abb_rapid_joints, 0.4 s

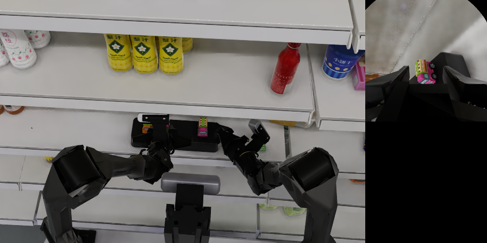R joints 35 108 -27 5 -51 67, 340 -76 98, 78 47 -41, -14 -51 -85, 47. L joints -53 104 -44 -86 -39 44, 336 83 106, 79 0 -61, -1 100 -2, 29. Camera -255 -9 1248, 48 3 -88, 7 -100 0
T_ROB_R: MoveAbsJ [35.1,107.8,-26.8,5.4,-51.4,67.0], vmax, fine, tool0;
T_ROB_R: g_MoveTo 47.2;
T_ROB_L: MoveAbsJ [-52.7,104.2,-44.2,-86.3,-38.7,44.5], vmax, fine, tool0;
T_ROB_L: g_MoveTo 29.2;

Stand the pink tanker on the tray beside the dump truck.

T_ROB_R: g_MoveTo 47.4;
T_ROB_L: MoveAbsJ [-52.5,104.7,-44.0,-84.9,-38.2,43.9], vmax, fine, tool0;
T_ROB_L: g_MoveTo 23.7;
